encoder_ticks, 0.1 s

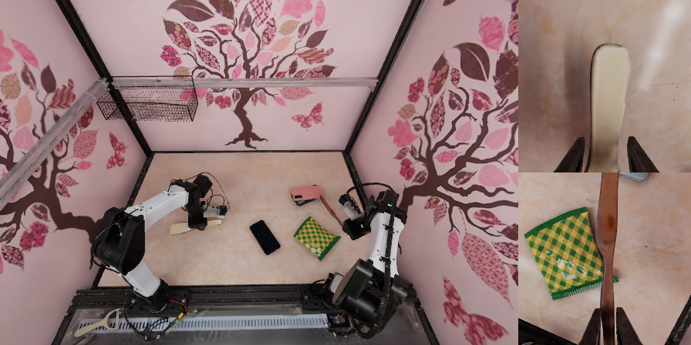R joints -35 68 55 -67 -19 -57, 206 -384 134, 32 17 -93, 40 -92 -3, 12. L joints -23 98 68 -60 1 57, 271 186 63, -1 0 -100, -98 -18 1, 38. Camera -130 -45 877, 64 -2 -77, -2 -100 0
1648,2826,2673,1288,1835,1402,12,1788,3160,2819,1360,2055,2692,38

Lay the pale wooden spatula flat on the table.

1878,2951,2777,1324,1809,1362,0,1879,3179,2775,1423,2048,2873,0
